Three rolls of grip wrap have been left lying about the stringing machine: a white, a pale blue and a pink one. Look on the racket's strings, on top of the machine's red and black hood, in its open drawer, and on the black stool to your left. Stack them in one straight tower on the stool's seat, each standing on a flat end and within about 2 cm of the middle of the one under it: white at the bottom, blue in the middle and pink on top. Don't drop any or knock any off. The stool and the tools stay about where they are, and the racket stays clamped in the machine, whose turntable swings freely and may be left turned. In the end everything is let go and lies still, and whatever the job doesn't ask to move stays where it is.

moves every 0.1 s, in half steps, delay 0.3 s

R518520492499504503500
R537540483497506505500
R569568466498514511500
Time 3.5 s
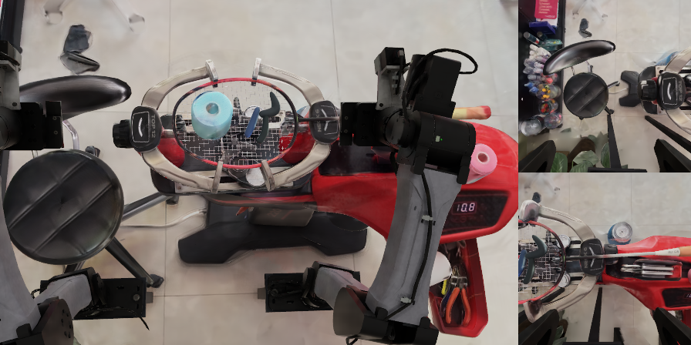C573 R568681322500590543600497507092 L429677316495587549600504504092

R586576456503518516500
R596574448505520521500
R597572450508520525500
R600568451507520527500
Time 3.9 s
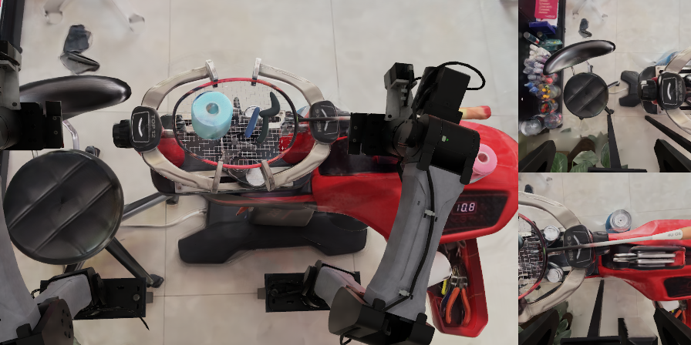C573 R576692316500593536600501498092 L429677316495587549600504504092

R601572449506522530500
R602578446502522531500
R600582441501524534500
R597584437500524532500
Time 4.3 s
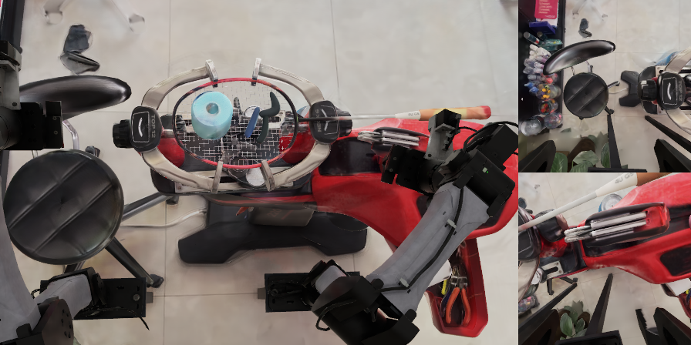C573 R594705304495594533596513476092 L429677316495587549600504504092

R596584436501524529500
R595588438501524527500
R598588439502524525500
R603588442503524520500
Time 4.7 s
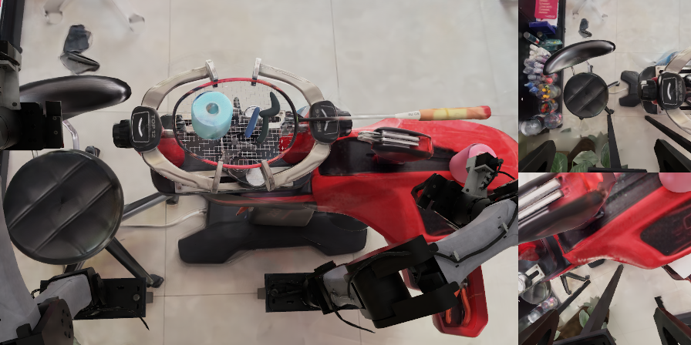C573 R611720292485594530586527456092 L429677316495587549600504504092

R605592441502524518500
R600600441500524519500
R596606442498524520500
R590614442498522520500
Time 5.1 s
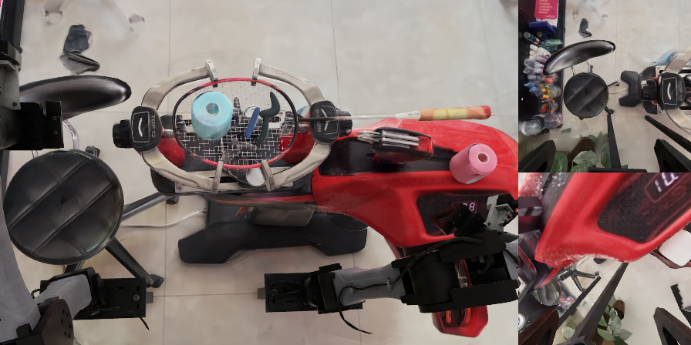C573 R626737280476592530572537442092 L429677316495587549600504504092

R585618439496524520500
R579624439494524521500
R571626442493524523500
R555614452491524524500
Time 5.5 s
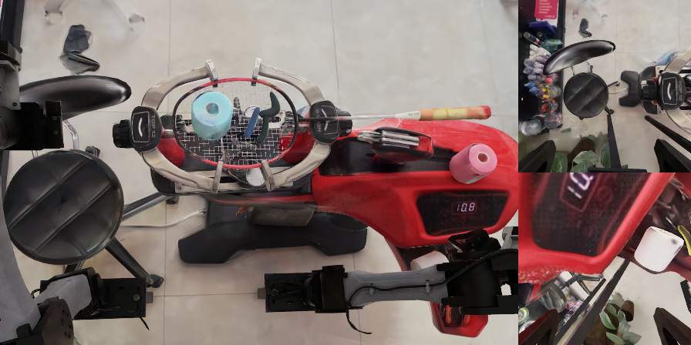C573 R642756271472590532560543433092 L429677316495587549600504504092

R535602461492524526500
R502570476494520527500
R483548487496516527500
R468522494498512526500
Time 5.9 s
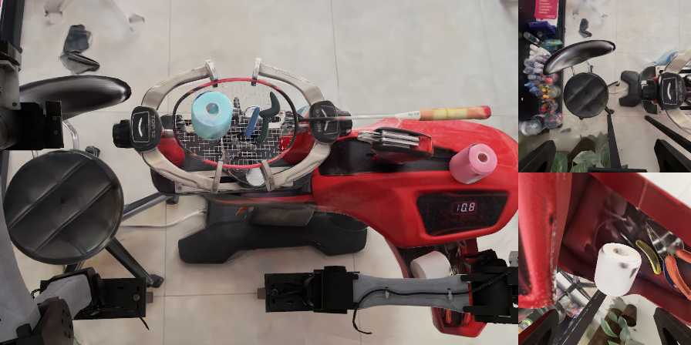C573 R658778262472590533551543425092 L429677316495587549600504504092

R469508496500508523500
R469502496499506522500
R467500496501506521500
R465502497501506521500
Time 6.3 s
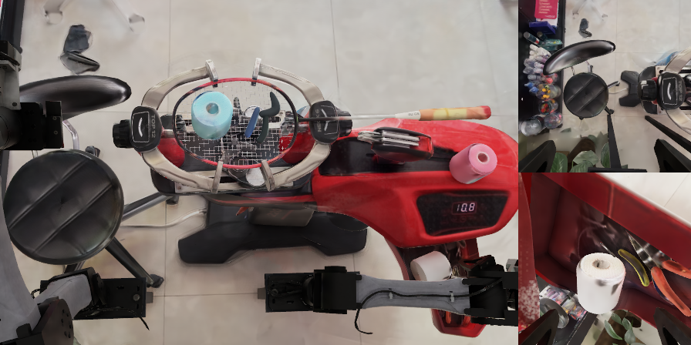C573 R661786261471590533546543422092 L429677316495587549600504504092

R463502498501506521500
R468502498500504519500
R474498498501504515500
R483496499501502508500
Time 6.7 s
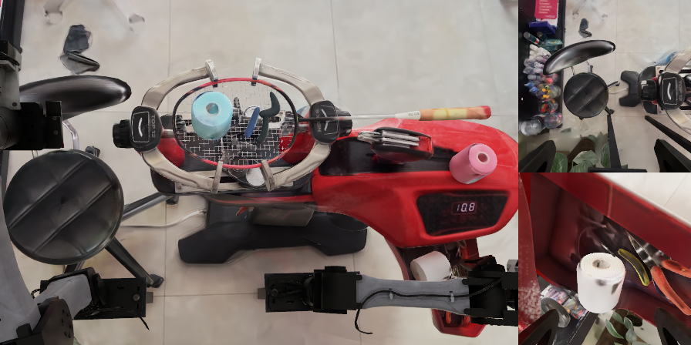C573 R661786260470590533544544422092 L429677316495587549600504504092

R491496499
R496496501
hold
hold
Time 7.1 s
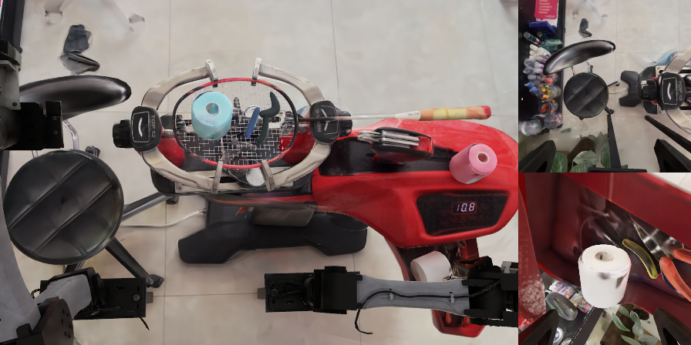C573 R657786260465587533540546421092 L429677316495587549600504504092

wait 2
R491518511
R481538519
R476562529
R488572534499500492500
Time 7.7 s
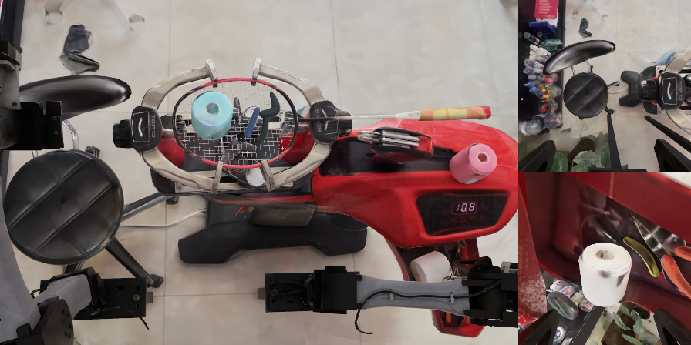C573 R656786260464587533539547421092 L429677316495587549600504504092

R501574540500498487500
R502580544500498487500
R501574540502498489500
R496566533503500490500
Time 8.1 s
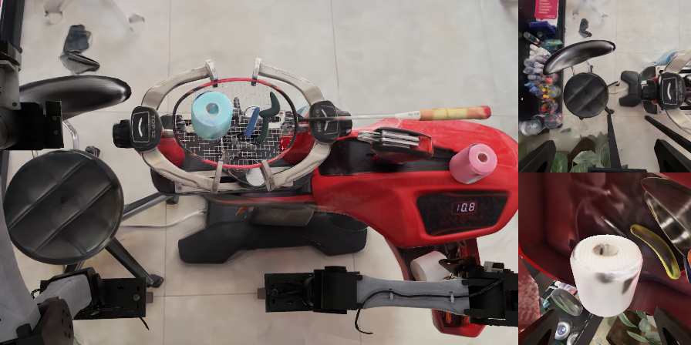C573 R649793262460585533536548420092 L429677316495587549600504504092

R505544526504500492500
R512528521504500492500
R513518521504500492500
R513514521504500492500
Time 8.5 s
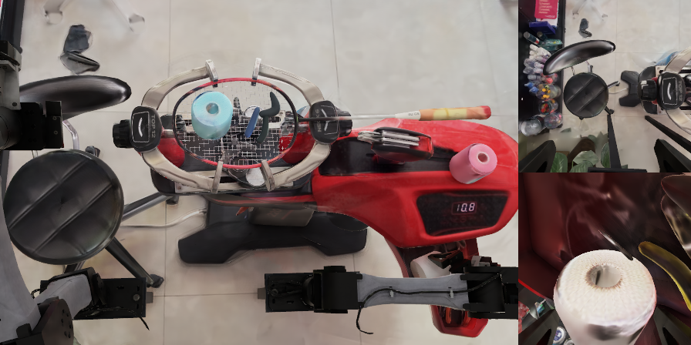C573 R647802265461586532537546420092 L429677316495587549600504504092

R513512521504498492500
R512512521504498492500
R508510518504498494500
R505508513
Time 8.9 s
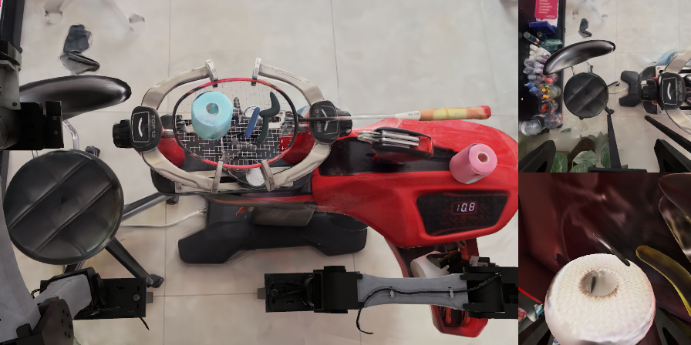C573 R648803265462587532537546419092 L429677316495587549600504504092

R501506504
hold
hold
hold
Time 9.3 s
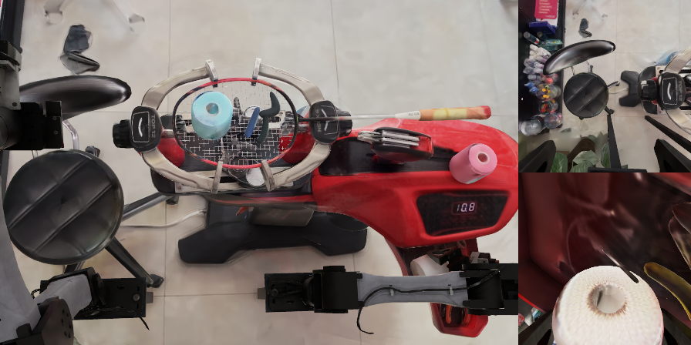C573 R649804268464587533539546420092 L429677316495587549600504504092

hold
R497502499500500500470
R498506501500500500470
R496506501500500500483
R496506499501500502483
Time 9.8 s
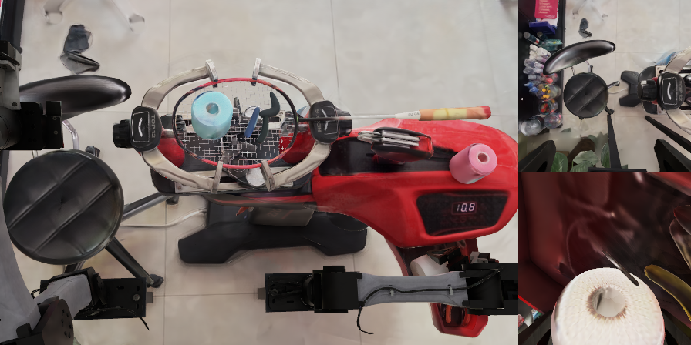C573 R649805268465587533539546420086 L429677316495587549600504504092

R496476495501500502483
R499448490
R499394477
R499342466
R485300456
R469284447496498495490
